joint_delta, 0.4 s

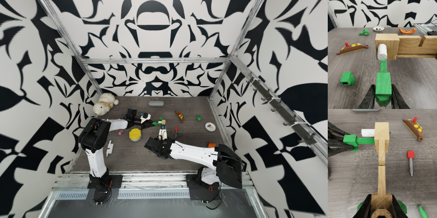R joints 65 87 58 -42 42 61, 233 -58 128, 70 -3 -71, -4 -100 0, 26. L joints -19 117 64 14 69 39, 363 19 94, -3 -97 -26, -100 3 1, 21. Camera -54 -57 801, 63 -1 -78, -1 -100 1

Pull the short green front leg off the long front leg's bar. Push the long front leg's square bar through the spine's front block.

R500500500497500500474 L492504500517493485479
